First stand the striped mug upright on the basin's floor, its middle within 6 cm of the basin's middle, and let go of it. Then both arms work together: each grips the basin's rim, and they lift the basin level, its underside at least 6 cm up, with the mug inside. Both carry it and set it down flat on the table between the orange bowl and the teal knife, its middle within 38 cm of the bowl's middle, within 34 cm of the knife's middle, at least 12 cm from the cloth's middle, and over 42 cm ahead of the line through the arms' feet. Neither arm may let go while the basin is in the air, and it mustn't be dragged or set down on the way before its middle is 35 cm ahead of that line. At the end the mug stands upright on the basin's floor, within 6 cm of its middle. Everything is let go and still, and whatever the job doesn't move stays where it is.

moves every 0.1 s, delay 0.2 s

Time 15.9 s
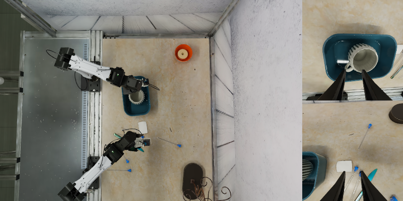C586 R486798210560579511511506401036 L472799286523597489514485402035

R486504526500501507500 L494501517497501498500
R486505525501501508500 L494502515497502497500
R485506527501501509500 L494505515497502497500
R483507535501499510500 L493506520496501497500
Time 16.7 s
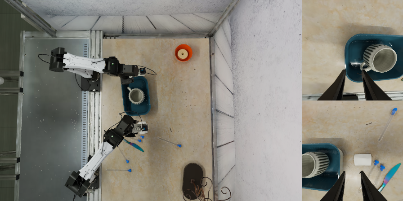C586 R479800230549586516513511402036 L469800301528596491516486402035

R489506516499500506500 L497504506496501497500
R490506512499500505500 L499503503496502497500
R492505510499500504500 L499502501496502497500
R493505508499501504500 L499503501496501497500
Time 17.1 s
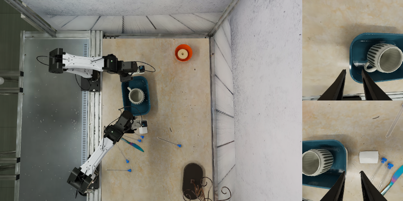C586 R477802236545588518513513402036 L468802304529595491515486402035

R493504508499500504500 L498502501496501497500
R494504508499500503500 L498502501496501497500
R493504508498500503500 L499502501496501498500
R494504506498500503500 L499502499496501498500
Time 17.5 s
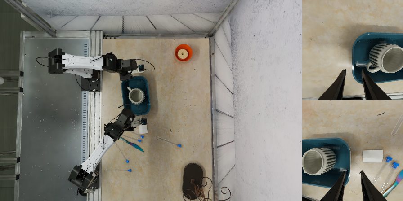C586 R476803239542589519513514402036 L468802306530595491514486402035

R495503503498500502500 L499502497496501498500
R496503500 L499502496496500499500
R496502499 L499501496496500499500
R496502499 L500500496496500499500
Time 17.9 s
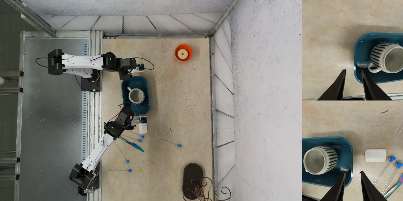C586 R475803241541589519514515402036 L468803307530595490513486402035

R496502499 L500500496496500498500
R497502499 L500500496496500499500
L499500497
L500500498
